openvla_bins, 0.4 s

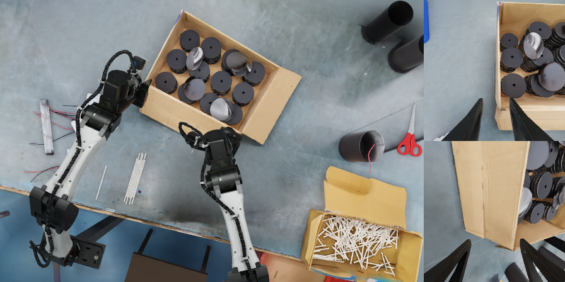R 38 -1 1132, 7 -42 90, 39 -82 -41, 80. L -212 -190 1126, 31 -56 77, 89 46 -3, 42. Camera 1255, 0 -4 -100

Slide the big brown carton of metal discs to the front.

127 128 128 128 128 128 218 128 128 128 129 127 128 114
